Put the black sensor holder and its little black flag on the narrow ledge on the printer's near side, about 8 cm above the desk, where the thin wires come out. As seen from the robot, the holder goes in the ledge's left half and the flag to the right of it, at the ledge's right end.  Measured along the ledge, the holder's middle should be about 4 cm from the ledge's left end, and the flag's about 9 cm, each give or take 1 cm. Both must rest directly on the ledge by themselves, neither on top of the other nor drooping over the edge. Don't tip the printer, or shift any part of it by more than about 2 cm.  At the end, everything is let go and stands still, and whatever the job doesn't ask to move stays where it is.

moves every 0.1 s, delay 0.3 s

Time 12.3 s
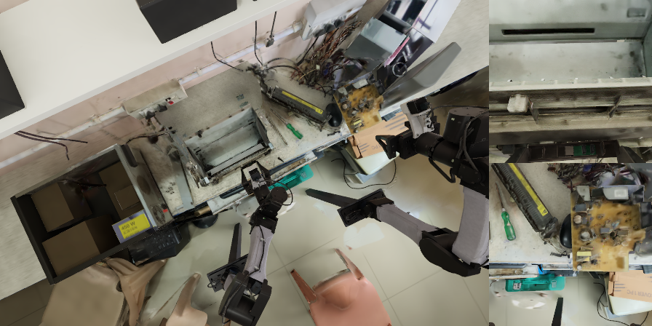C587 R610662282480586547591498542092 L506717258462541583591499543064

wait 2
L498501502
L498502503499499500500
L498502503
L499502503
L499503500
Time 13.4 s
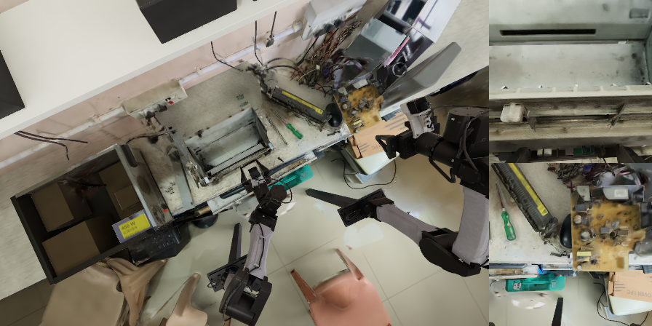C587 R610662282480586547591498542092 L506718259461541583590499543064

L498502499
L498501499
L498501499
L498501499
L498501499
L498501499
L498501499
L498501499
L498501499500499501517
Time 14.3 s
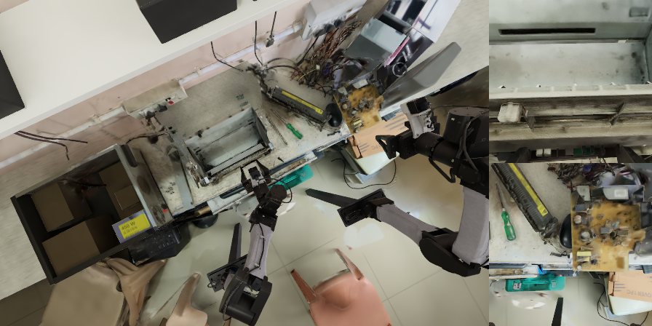C587 R610662282480586547591498542092 L506718259462542582590499543064

L498501499500499500517
L499501499500499500511
L503500499
L503500499
L503500499
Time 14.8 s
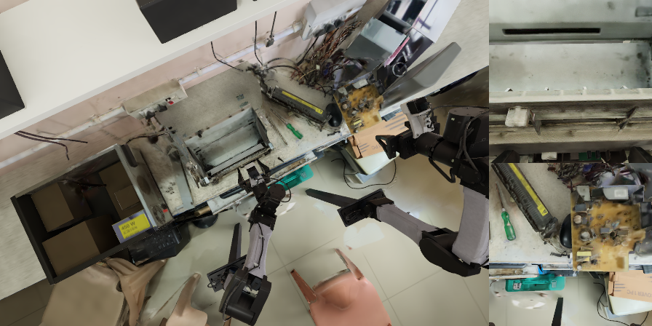C587 R610662282480586547591498542092 L505718259461542582590499544079

hold
hold
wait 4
L508498493500501500500
L516496486
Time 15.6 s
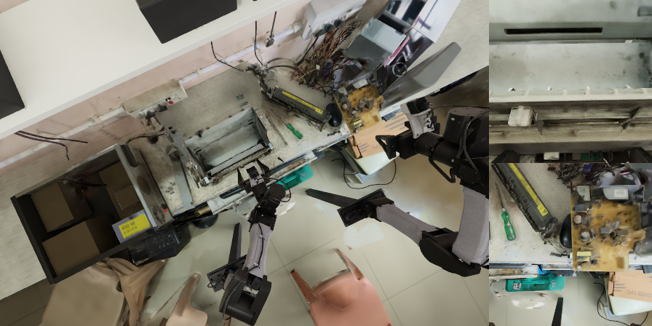C587 R610662282480586547591498542092 L504718259460542581590500544079

L520495479500506500500
L519493475500509500500
L513492476500514500500
L512492481500519500500
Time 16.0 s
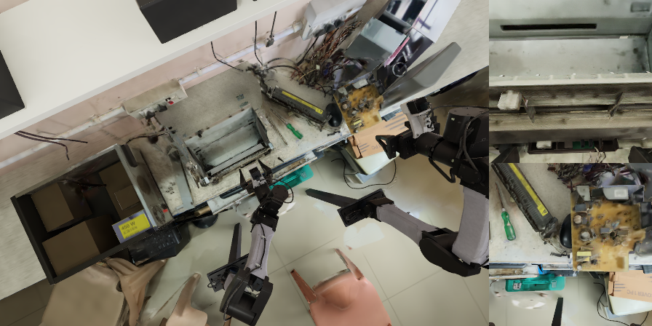C587 R610662282480586547591498542092 L509719257462542582591500542079

L517494487500524500500
L523495491500528500500
L528495495501530500500
L530495496502531499500
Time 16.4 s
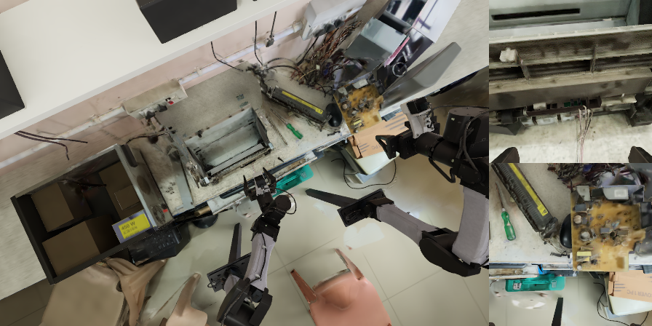C587 R610662282480586547591498542092 L512719250471545585595503531079

L530496499502531499495
L531496500502531499495
L533496503503531499492
L534500503503532499492
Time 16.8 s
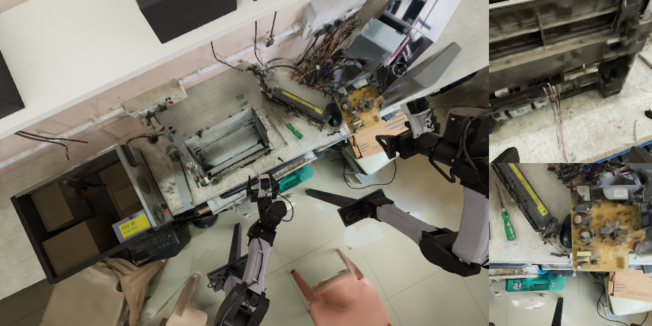C587 R610662282480586547591498542092 L518723248492549587600504507078

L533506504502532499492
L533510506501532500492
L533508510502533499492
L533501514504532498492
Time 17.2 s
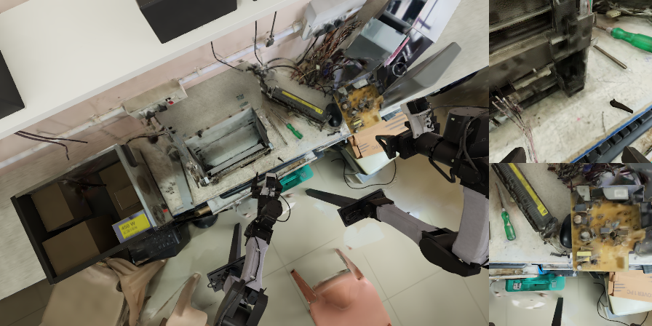C587 R610662282480586547591498542092 L525724250512550586599504484067

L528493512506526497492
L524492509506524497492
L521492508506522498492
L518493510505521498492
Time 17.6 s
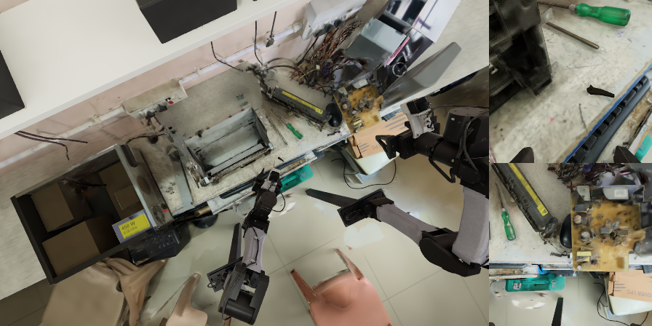C587 R610662282480586547591498542092 L531731254530554578593503462055

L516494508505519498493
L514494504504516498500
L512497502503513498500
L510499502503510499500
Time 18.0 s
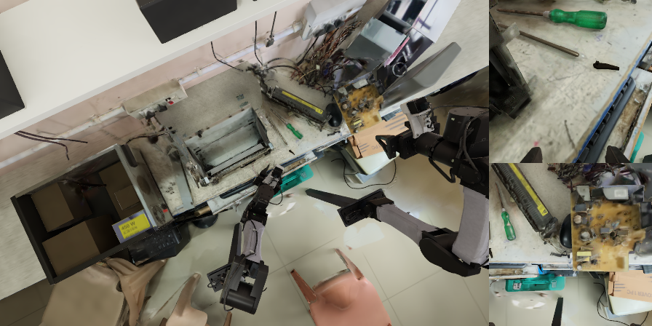C587 R610662282480586547591498542092 L534732257541553574587502450044

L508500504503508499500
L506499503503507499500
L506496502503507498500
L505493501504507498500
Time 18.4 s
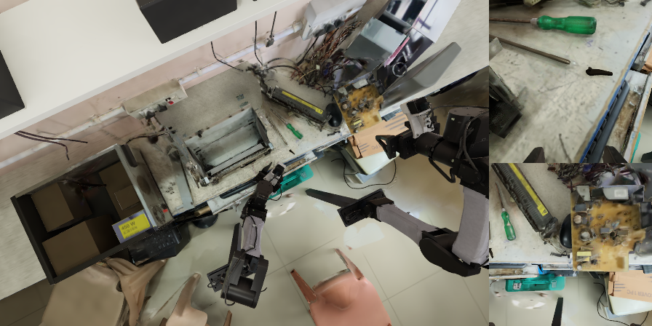C587 R610662282480586547591498542092 L536733259545553572584502446043

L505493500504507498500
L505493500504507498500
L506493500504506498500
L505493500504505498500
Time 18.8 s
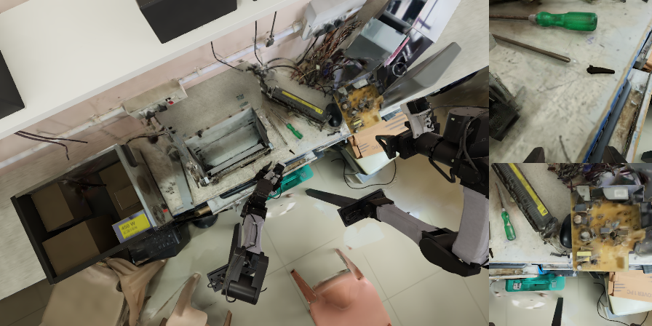C587 R610662282480586547591498542092 L536734259545553571584502445043

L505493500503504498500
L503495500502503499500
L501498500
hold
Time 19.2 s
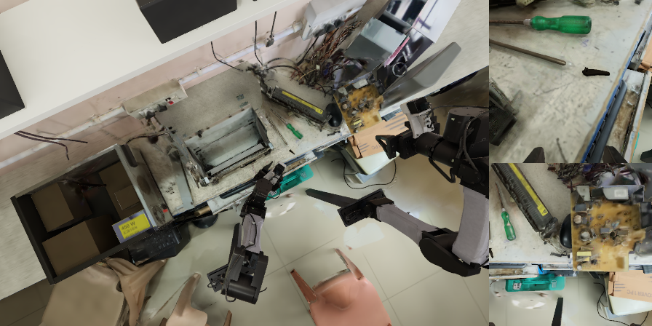C587 R610662282480586547591498542092 L537733259549551570581502442043

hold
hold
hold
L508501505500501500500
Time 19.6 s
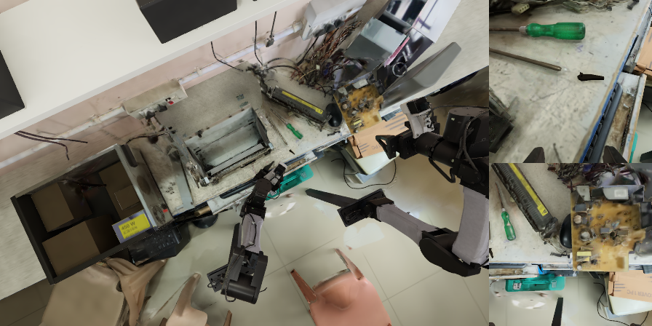C587 R610662282480586547591498542092 L538732259551550570580502440043

L517501511500503500500
L526502517500505500500
L531505518499506500500
L533510513498507501500
L530514508496506502500
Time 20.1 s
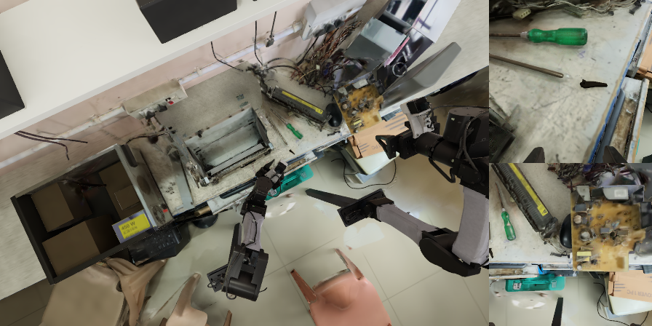C587 R610662282480586547591498542092 L540731264551548571580503440043

L520515502495504502500
L516515501495503502500
L514515501496503502500
L514515502496503501500
